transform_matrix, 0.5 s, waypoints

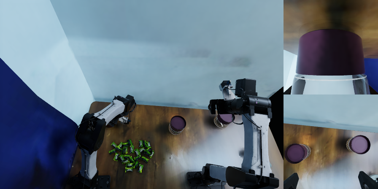R 277 -352 303, 48 0 -88, -1 -100 0, 95. L 356 244 78, 20 64 -74, -97 25 -4, 80. Camera -92 46 959, 57 -2 -82, -4 -100 0
right matrix: 0.877 -0.005 0.480 0.277 -0.004 -1.000 -0.004 -0.352 0.480 0.002 -0.877 0.303; gripper: 0.095
left matrix: -0.159 -0.967 0.198 0.356 -0.728 0.250 0.639 0.244 -0.667 -0.042 -0.744 0.078; gripper: 0.080

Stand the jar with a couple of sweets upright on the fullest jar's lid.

right matrix: 0.877 -0.005 0.480 0.277 -0.003 -1.000 -0.004 -0.352 0.480 0.002 -0.877 0.303
left matrix: 0.060 -0.981 0.186 0.357 -0.947 0.003 0.322 0.209 -0.317 -0.195 -0.928 0.099; gripper: 0.040
